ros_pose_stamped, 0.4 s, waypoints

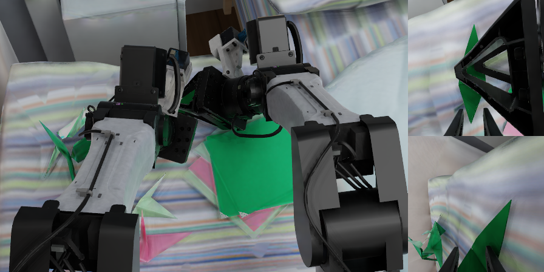R 547 -65 25, 41 68 -61, -11 -62 -77, 33. L 499 -33 35, 42 -26 -87, -53 -85 0, 25. Camera 63 13 810, 47 -11 -87, -22 -98 0
right_pose: {position: {x: 0.5473, y: -0.0651, z: 0.0255}, orientation: {x: -0.886, y: 0.141, z: -0.165, w: 0.411}}
right_gripper: {position: 0.0334}
left_pose: {position: {x: 0.4992, y: -0.0330, z: 0.0348}, orientation: {x: 0.930, y: -0.264, z: 0.245, w: 0.072}}
left_gripper: {position: 0.0251}

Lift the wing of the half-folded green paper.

right_pose: {position: {x: 0.5395, y: -0.0647, z: 0.0187}, orientation: {x: -0.889, y: 0.150, z: -0.144, w: 0.408}}
right_gripper: {position: 0.0335}
left_pose: {position: {x: 0.5010, y: -0.0337, z: 0.0308}, orientation: {x: 0.920, y: -0.265, z: 0.278, w: 0.082}}
left_gripper: {position: 0.0246}
